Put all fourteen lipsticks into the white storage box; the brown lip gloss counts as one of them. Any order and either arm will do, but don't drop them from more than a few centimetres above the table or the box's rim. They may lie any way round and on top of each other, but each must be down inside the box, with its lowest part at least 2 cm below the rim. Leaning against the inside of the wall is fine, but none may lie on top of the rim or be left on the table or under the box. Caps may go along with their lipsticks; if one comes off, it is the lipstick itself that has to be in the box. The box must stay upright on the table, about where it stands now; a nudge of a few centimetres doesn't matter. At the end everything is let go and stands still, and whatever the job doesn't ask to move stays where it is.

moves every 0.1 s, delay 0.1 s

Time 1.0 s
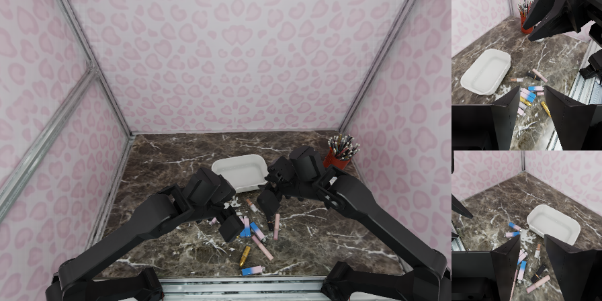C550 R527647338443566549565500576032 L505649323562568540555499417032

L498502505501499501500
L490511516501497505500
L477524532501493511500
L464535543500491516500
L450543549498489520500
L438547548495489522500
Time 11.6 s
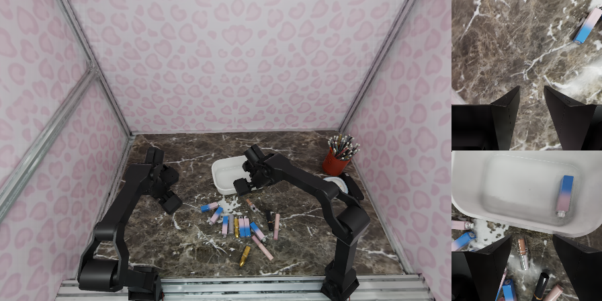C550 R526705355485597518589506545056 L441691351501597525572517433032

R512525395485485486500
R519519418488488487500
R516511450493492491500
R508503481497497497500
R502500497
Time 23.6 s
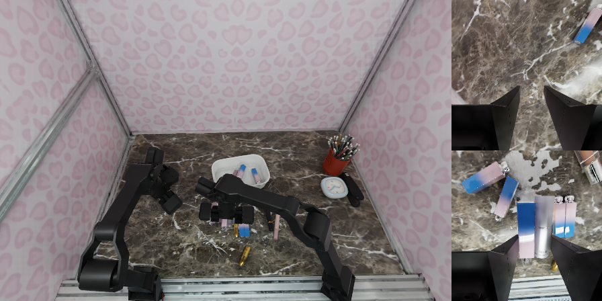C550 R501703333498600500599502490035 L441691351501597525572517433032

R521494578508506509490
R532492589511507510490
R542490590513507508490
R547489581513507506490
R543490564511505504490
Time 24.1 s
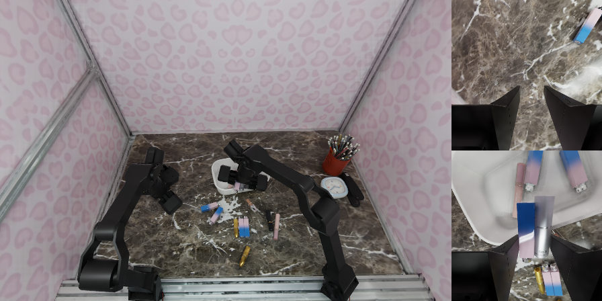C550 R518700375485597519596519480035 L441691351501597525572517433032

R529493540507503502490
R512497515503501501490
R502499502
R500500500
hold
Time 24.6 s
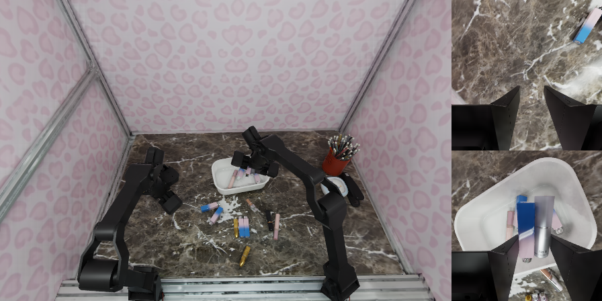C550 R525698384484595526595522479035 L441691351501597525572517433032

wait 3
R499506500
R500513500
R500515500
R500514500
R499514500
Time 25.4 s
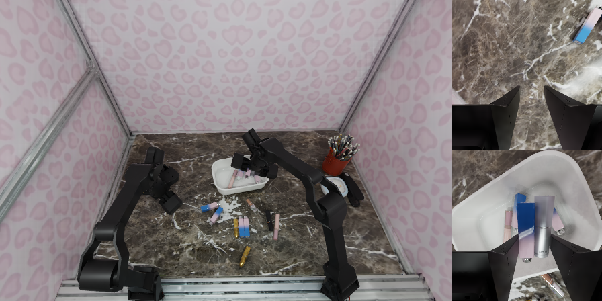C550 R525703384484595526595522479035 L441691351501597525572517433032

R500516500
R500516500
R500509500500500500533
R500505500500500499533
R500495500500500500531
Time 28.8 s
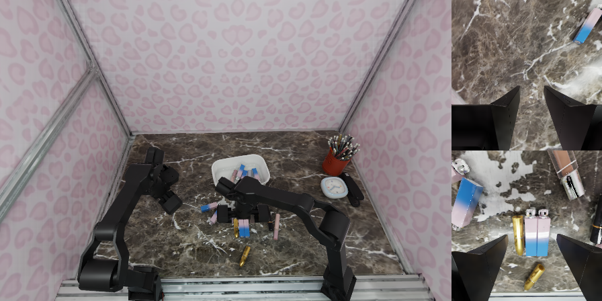C550 R515712333500600499600500501067 L441691351501597525572517433032

R500515499
R500515499
R500514499
R501514500
R500509500500500500460
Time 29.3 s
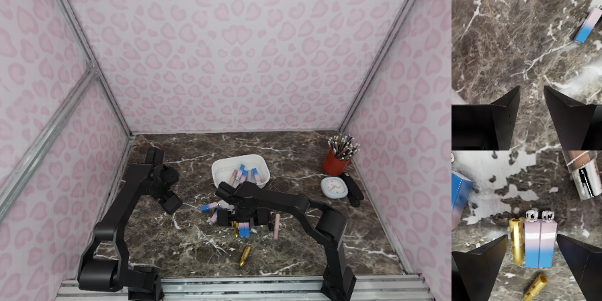C550 R515719333500600499600500503067 L441691351501597525572517433032

R500504500500500500460
R500495500500500500460
R501489499500500500460
R501486499500500500460
R500484500500500500460
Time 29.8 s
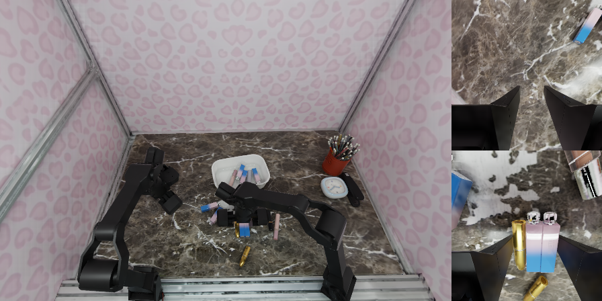C550 R515717332500600499600500503050 L441691351501597525572517433032

R500485500
R500485500
R499485500
R500485500
R500484500
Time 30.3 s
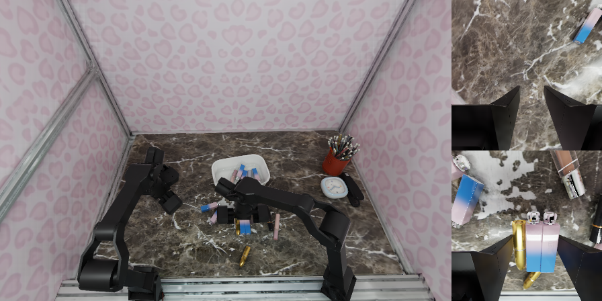C550 R515710332500600499600500503050 L441691351501597525572517433032

R500485501
R500491500
R500496500
hold
hold
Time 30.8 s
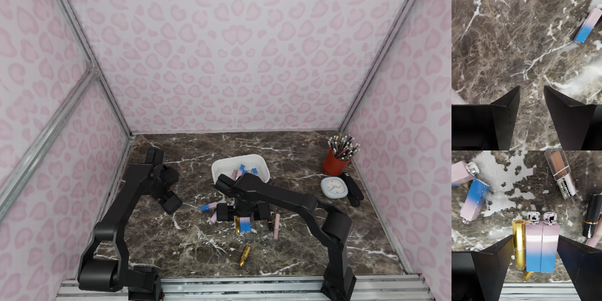C550 R515706332500600499600500503050 L441691351501597525572517433032

R497499504501500501490
R490496516503499504490
R482492532505497507490
R476489548508496509490
R473486559511495510490
R474483567513495511490
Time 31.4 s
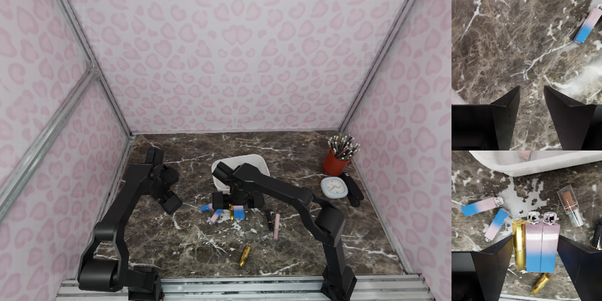C550 R506703350488599509599511508050 L441691351501597525572517433032

R478481571515495510490
R484481570515495509490
R489481564514496508490
R494483555513497506490
R498486542511498504490
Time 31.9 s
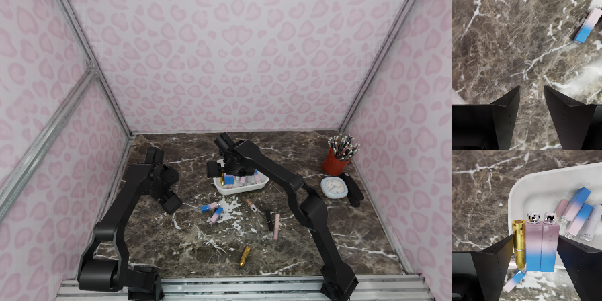C550 R499695384473591531596522519050 L441691351501597525572517433032

R500492526507498502490
R500497510503499501490
hold
hold
hold
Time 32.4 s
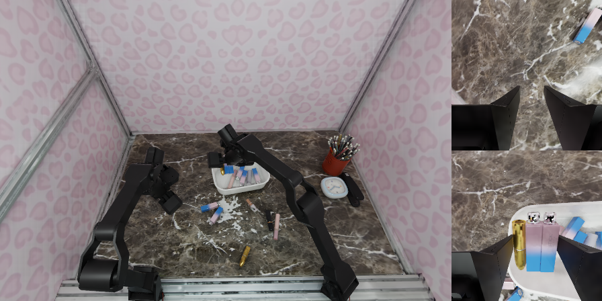C550 R499693390471589536595522522050 L441691351501597525572517433032

hold
R500505501
R499511500
R499515500
R500515500
R500514500
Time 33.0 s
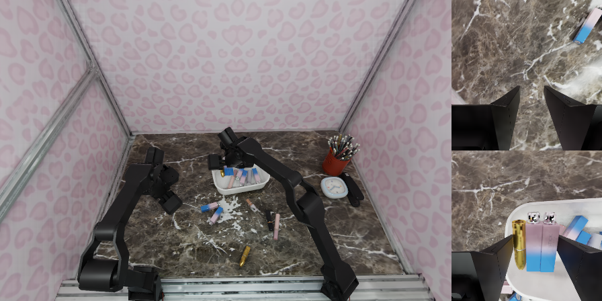C550 R499698390471589536595522522050 L441691351501597525572517433032

R500514500
R500509500
R500508500
R500509500
R500509500
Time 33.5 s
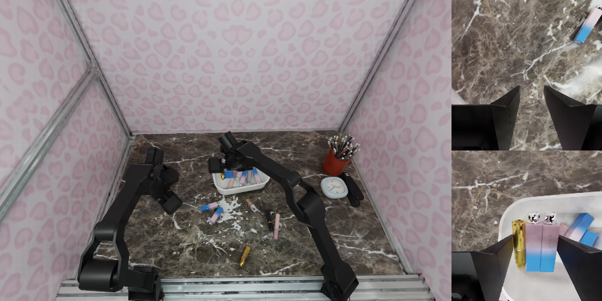C550 R499703390470588536595523522050 L441691351501597525572517433032

R500505500500500500519
R500502500500500500519
R500496500500500500518
R500489500
R500485500500500500462
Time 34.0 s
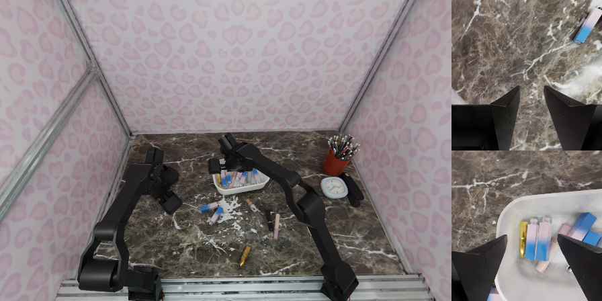C550 R499703390470588536595523522068 L441691351501597525572517433032

R500485500500500500464
R500486500500500500479
R500487500
R500492500499500500505
hold
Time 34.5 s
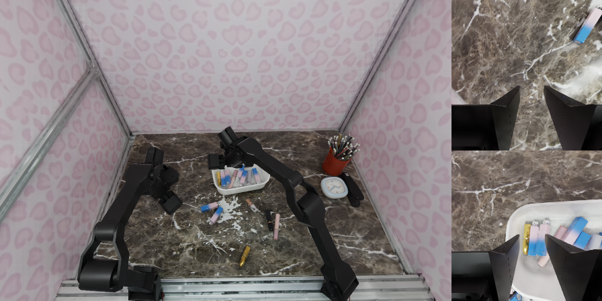C550 R499695390470588536595523522031 L441691351501597525572517433032

R500502499
R500502500
R500502500
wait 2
R500502496501499498500
R499505485502497494500
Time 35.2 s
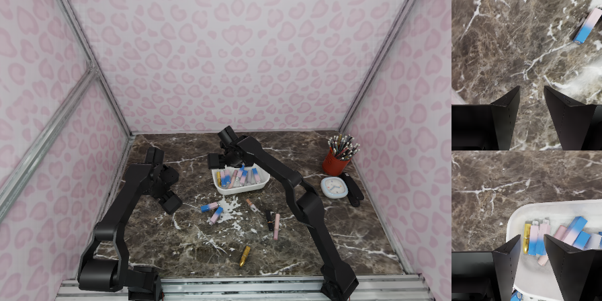C550 R499696390471589536595522522031 L441691351501597525572517433032

R499510471502495489500
R501513459503493485500
R505515452505491483500
R509515449506490481500
R514514451507490481500
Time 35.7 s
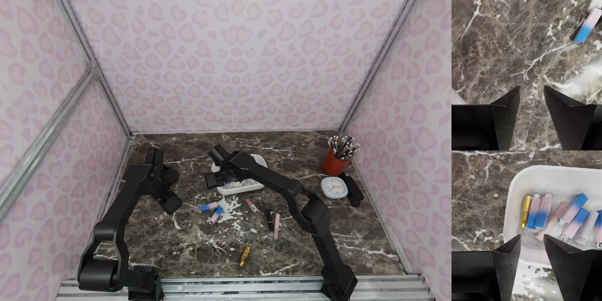C550 R500702370488591539593497535031 L441691351501597525572517433032

R516510457507490483500
R515509466505492487500
R510505480503495492500
R504501492502498497500
hold
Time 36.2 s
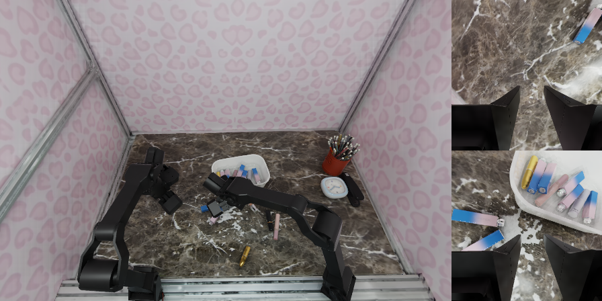C550 R506705355501589545586476545031 L441691351501597525572517433032

hold
hold
hold
R507501499498502500500
R525505494493508502500
R546508488486515504500
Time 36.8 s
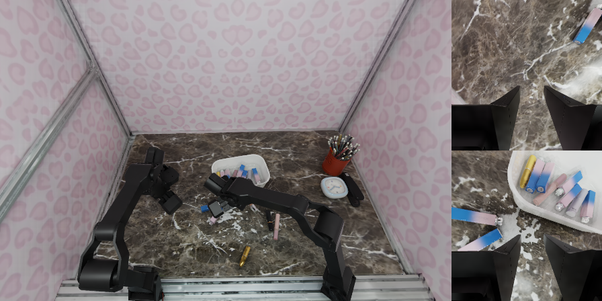C550 R509705354502590543588478543031 L441691351501597525572517433032

R562511479481522506500
R568511469479526507500
R566512461478528507500
R556510459480527506500
R543508464483522505500
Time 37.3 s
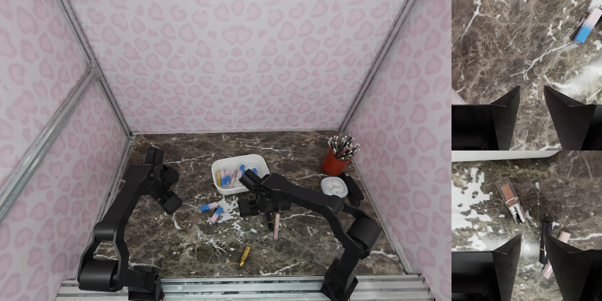C550 R538709341503599512600496509031 L441691351501597525572517433032

R525505476490514504500
R509502490496506502500
R501500497
hold
hold
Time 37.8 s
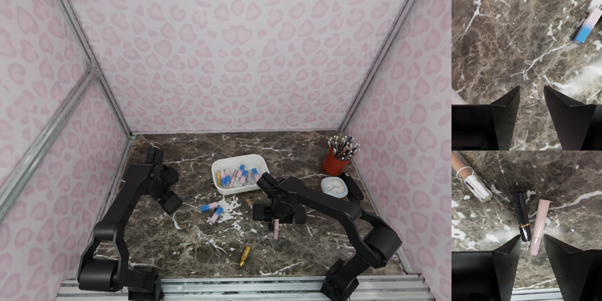C550 R547711332499600499600500491031 L441691351501597525572517433032

hold
R500503501500500500523
R500508501500500500523
R500511500500500500511
R501513500
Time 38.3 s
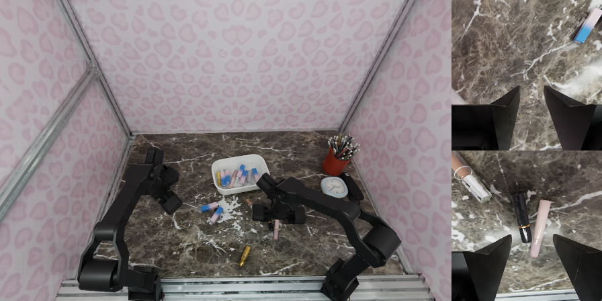C550 R546713332499600499600501491054 L441691351501597525572517433032

R500513500
R500514499
R500514500
R500514500
R500509500
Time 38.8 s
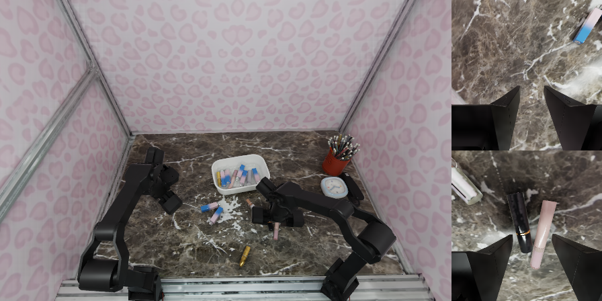C550 R547719333499600499600501491054 L441691351501597525572517433032

R500504499500499500460
R500501500500500500460
R500495500500500500461
R500489500500500500470
R500486500500500500470
